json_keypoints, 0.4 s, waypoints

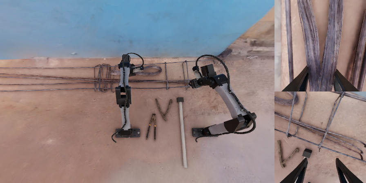R 370 -201 181, 27 10 -96, 35 -94 0, 69. L 523 254 38, 22 -36 -91, -98 -10 -19, 51. Camera 70 229 1076, 25 0 -97, -1 -100 0
{"right": {"points": [337.6, -213.6, 295.8, 355.0, -159.8, 181.0, 385.8, -243.2, 181.0]}, "left": {"points": [496.9, 297.2, 146.8, 488.1, 250.6, 31.0, 557.3, 257.8, 44.5]}}

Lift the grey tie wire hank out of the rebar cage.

{"right": {"points": [337.6, -213.6, 295.7, 354.8, -159.2, 180.9, 386.0, -243.7, 180.9]}, "left": {"points": [499.9, 291.1, 155.0, 513.1, 236.0, 48.1, 543.5, 239.5, 54.7]}}
